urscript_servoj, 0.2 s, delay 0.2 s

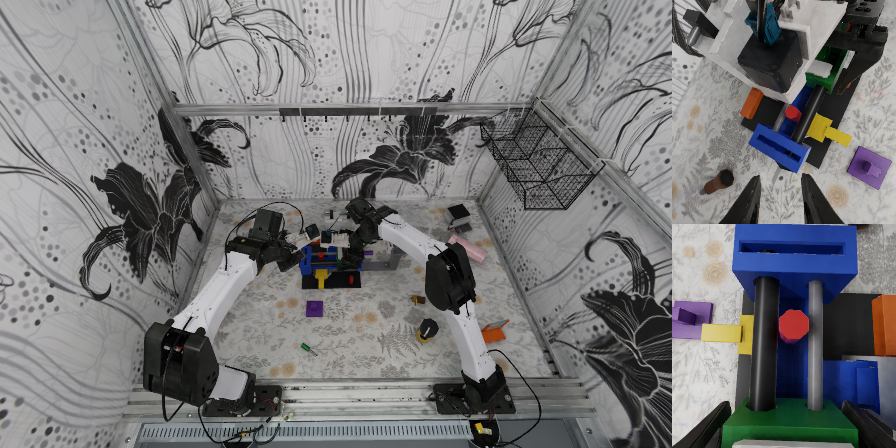R joints 33 134 118 -57 -28 -54, 393 44 98, -3 54 -84, 100 4 -1, 83. L joints -15 82 68 -41 18 47, 349 165 198, 48 -41 -77, -85 -44 -30, 28. Camera -129 58 895, 64 0 -77, -1 -100 -1
servoj([0.5733, 2.3315, 2.0562, -0.9895, -0.4958, -0.9463]) # right
rq_move(33) # right
servoj([-0.2611, 1.4249, 1.1890, -0.7149, 0.3065, 0.8271]) # left
rq_move(179) # left

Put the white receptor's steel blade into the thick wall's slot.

servoj([0.5458, 2.3016, 2.0956, -1.0764, -0.4988, -0.9738]) # right
rq_move(31) # right
servoj([-0.1989, 1.4691, 1.3463, -0.8756, 0.5962, 0.6611]) # left
rq_move(177) # left
